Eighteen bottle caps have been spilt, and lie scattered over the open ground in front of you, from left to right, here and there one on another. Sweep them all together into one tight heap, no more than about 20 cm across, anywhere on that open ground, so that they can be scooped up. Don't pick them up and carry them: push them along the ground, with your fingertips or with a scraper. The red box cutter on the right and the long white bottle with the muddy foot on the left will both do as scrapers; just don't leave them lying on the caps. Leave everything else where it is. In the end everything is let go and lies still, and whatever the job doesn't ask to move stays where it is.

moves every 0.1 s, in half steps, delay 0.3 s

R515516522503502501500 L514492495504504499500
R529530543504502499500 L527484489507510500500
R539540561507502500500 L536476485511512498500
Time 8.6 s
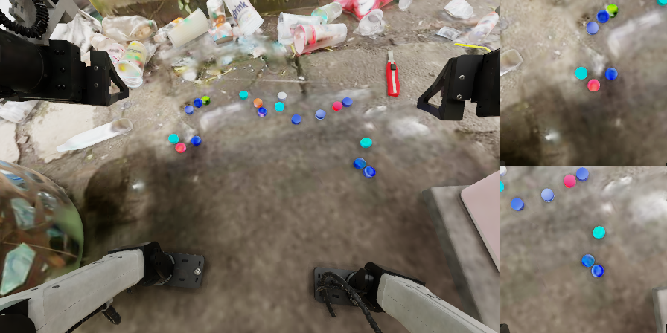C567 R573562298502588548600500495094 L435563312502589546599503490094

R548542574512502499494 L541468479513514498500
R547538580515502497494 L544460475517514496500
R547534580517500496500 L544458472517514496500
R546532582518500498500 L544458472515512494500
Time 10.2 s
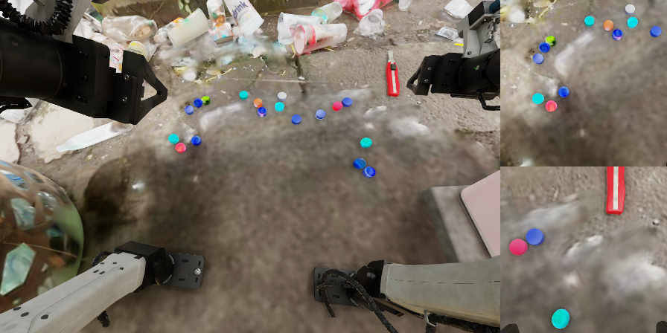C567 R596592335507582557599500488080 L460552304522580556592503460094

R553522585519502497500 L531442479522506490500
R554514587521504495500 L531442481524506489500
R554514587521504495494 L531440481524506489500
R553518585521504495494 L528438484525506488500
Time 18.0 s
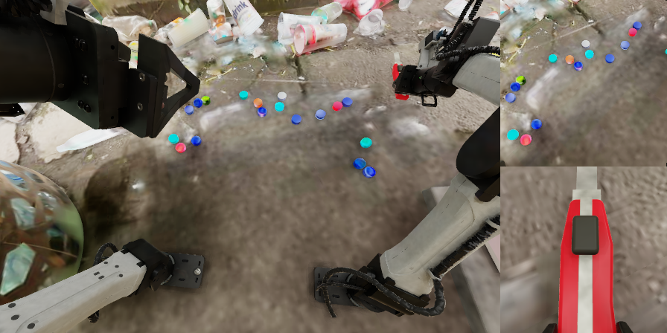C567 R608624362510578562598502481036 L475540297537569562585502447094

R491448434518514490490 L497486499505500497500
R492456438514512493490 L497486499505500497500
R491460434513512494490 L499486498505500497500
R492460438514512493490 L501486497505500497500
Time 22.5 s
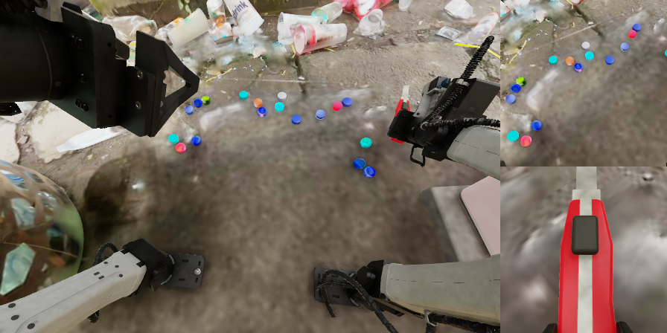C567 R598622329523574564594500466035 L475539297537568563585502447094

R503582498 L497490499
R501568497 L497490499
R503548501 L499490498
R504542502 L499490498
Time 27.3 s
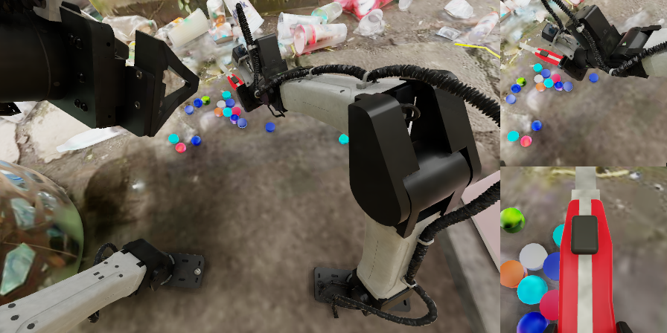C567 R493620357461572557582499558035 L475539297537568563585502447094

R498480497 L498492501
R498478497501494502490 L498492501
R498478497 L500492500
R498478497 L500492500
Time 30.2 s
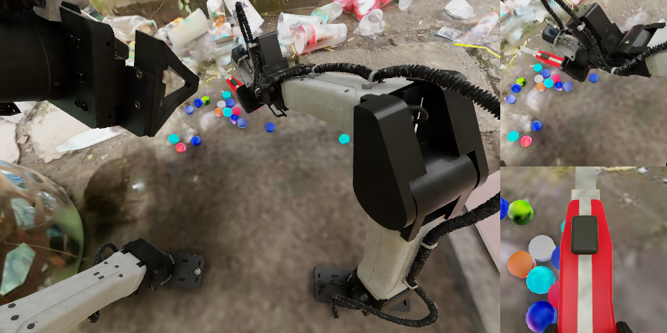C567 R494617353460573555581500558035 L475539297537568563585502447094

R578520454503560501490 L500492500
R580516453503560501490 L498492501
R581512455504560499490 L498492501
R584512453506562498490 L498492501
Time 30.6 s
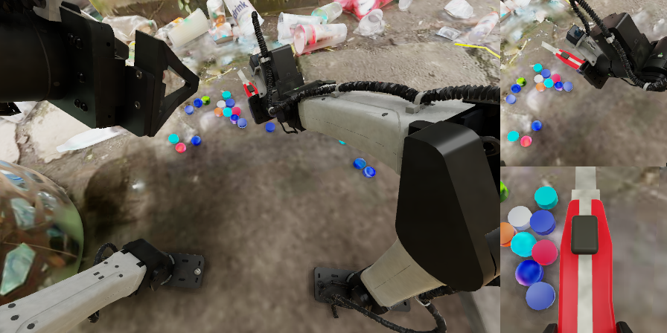C567 R506617342474574562592500539035 L475539297537568563585502447094

R584516450506562498490 L500492500
R587520446504564499490 L500492500
R590520444503564498490 L500492500
R593520442502564496490 L499492498
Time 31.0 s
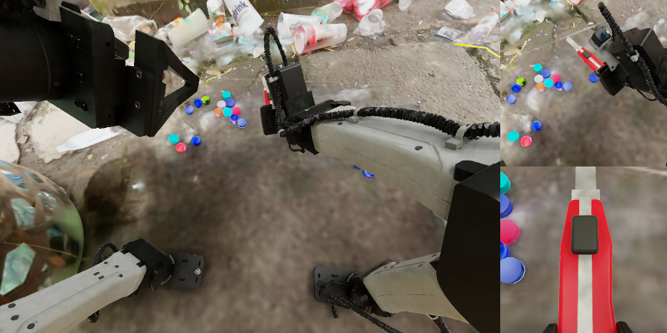C567 R516616334490574567599499515035 L475539297537568563585502447094

R596526435499564496490 L499492498
R599532428496564493490 L499492498
R601536424494564492490 L499492498
R603536420493564490490 L499492498
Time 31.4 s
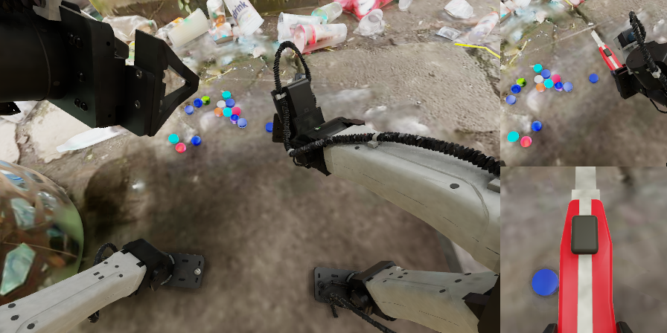C567 R525615327506571570599502489035 L475539297537568563585502447094

R604534418493562490490 L499492498
R606534414492562488490 L499492498
R609534414494564487490 L499492498
R609534411493564486490 L499494498
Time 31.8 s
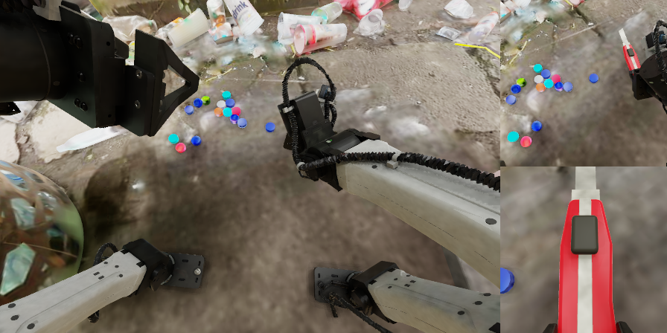C567 R536615318522572566593504464035 L475539297537568563585502447094

R612534409490564485490 L499494498
R617530409489566483490 L500496500
R620528406490566482490 L500496500
R618528403489564481490 L502496499
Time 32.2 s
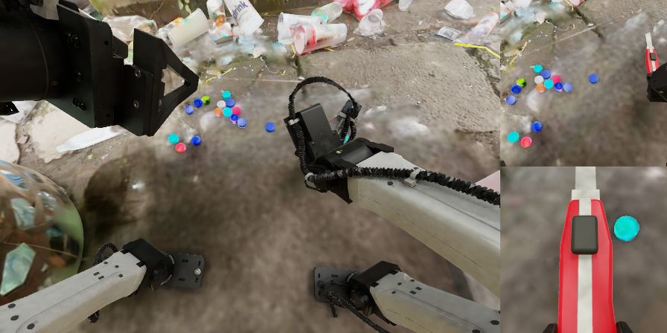C567 R545616309535573558582506443035 L474539297537568563585502447094

R617528399488562482490
R615526398488562482490
R612526398487560480490
R599544404485554481490
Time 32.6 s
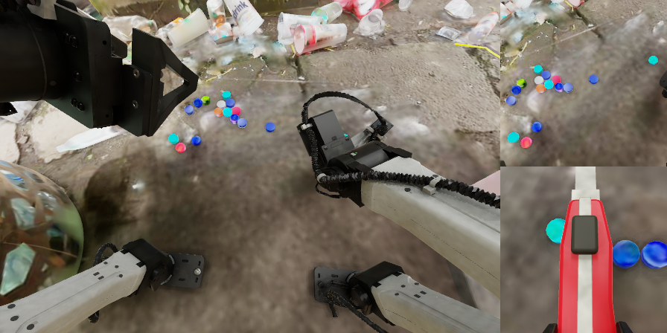C567 R557617301548574546563507423035 L474539297537568564585502447094

R588562409482546484490
R566584426481532486490
R547596444482520488490
R530586463485512488490
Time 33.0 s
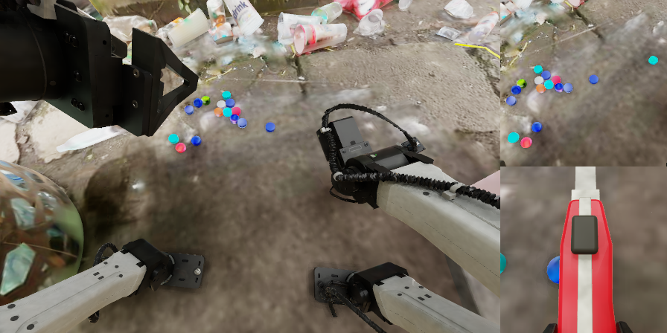C567 R568621292557576532541507409035 L475539297537567564585502447094

R523568473490508490490
R521552478493508490490
R523552473492508488490
R518544483488496486490
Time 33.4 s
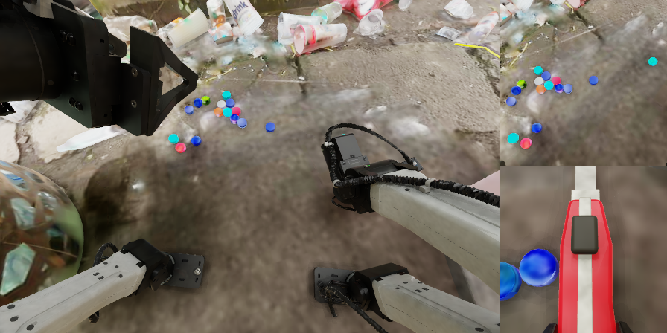C567 R571632289559577525536502407035 L474538297538567564585502448094

R514534495487486487490
R504524517488470486490
R497522531485458486490
R490526538484452484490
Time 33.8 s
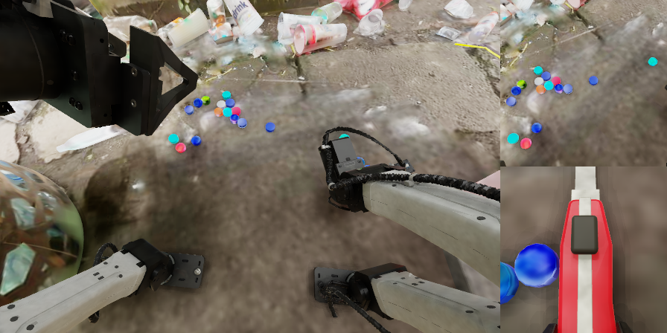C567 R570635291558576529538506408035 L474538297538567564585502448094

R486530543483448482490
R480532545484448484490
R476530550485446486490
R468528553488446486490
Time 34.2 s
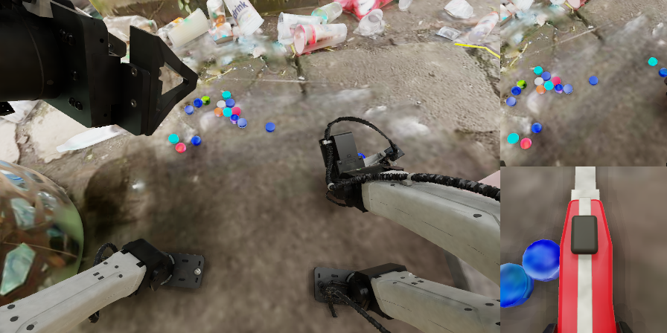C567 R566635301551575543558507419035 L474538297538567564585502448094

R463526559491446487490
R456522564492450488490
R448522566493450490490
R443522563494454492490
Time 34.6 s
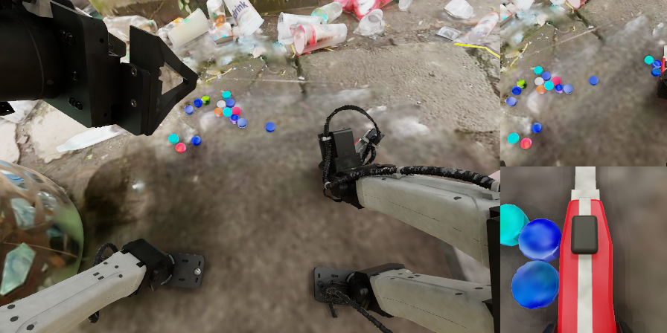C567 R561636310540575553578503438035 L474538297538567564585502448094

R439524560494456492490
R433524555494458492490
R428526551496460493490
R428528544496464493490
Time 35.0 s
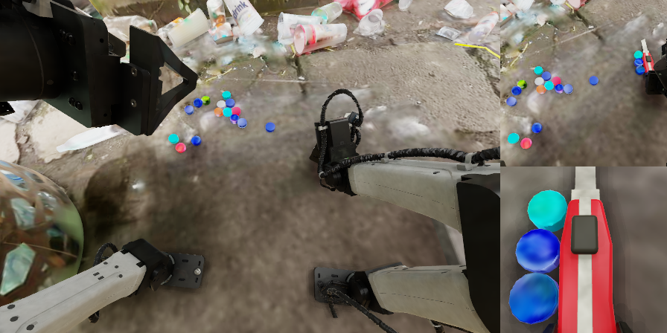C567 R553636321527575561591502458035 L474538297538567564585502448094

R426530541496468493490
R425532536496474493490
R424532534496476493490
R425534529496482493490
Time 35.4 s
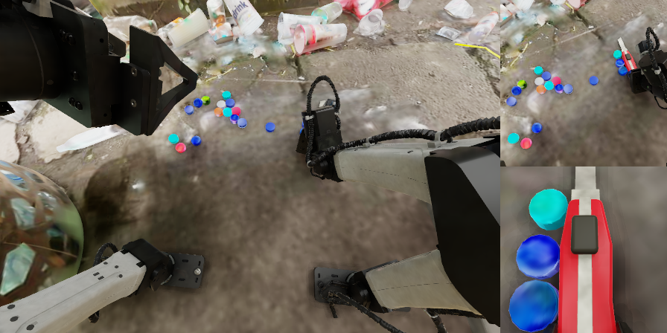C567 R541636330514574565597501477035 L474538297538567564585502448094

R426536523493484493490
R426542516492488491490
R429546509489490491490
R431552501488494489490
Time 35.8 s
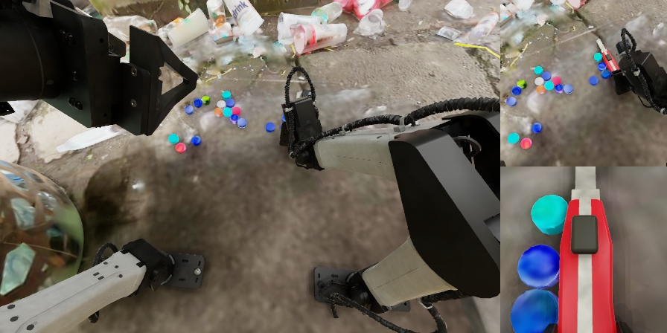C567 R527635338505572569599503490035 L474538297538567564585502448094

R436554498488498489490
R439554496488504489490
R442556493488508489490
R446558491489512488490
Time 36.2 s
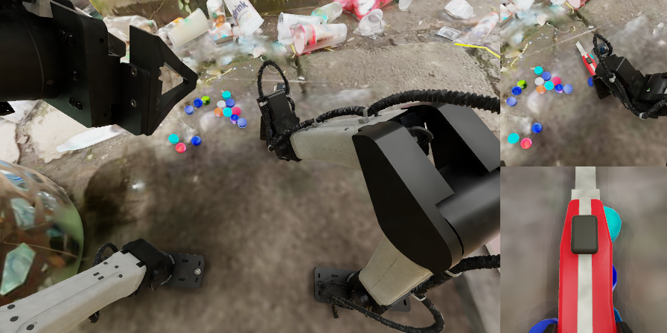C567 R511634342498572570600503500035 L474538297538567564585502448094

R446558488489514488490
R447560485488518486490
R449558486490520485490
R463558484490520485490
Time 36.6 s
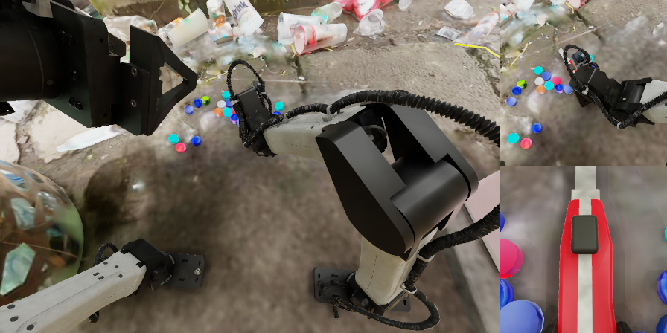C567 R497634344495572569600504502035 L474538297538567564585502448094

R478562481492520484490
R505516482493518483490
R524468486495518482490
R533472488496516483490
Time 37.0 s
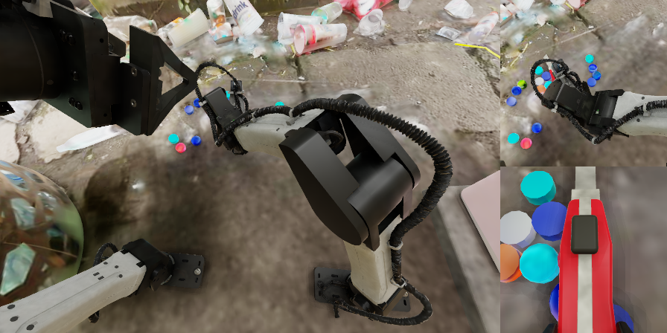C567 R483634344496573569600506500035 L474538297538567564585502448094

R532480490500514486490
R529494493501512487490
R526506492501510487490
R523508494500510490490
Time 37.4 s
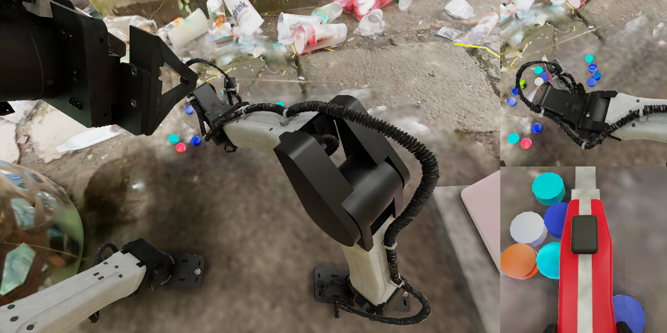C567 R483629343500574567600503497035 L474538297538567564585502448094

R521506495502510492490
R519506497502510492490
R519506497502510492490
R519506497503510491490
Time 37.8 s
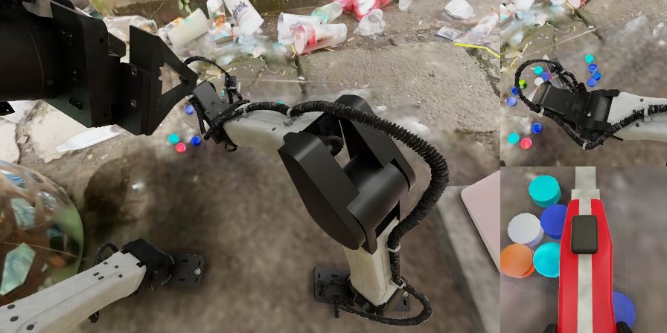C567 R483629342501575566600501497035 L474538297538567564585502448094

R519506497503510491490
R521504498503510491490
R521506498502510492490
R519506497502510492490
R518506498502510492490
R519504499504510492490
R518504498504510492490
R519504499504510492490
R519504499504510492490
R518504498504510492490
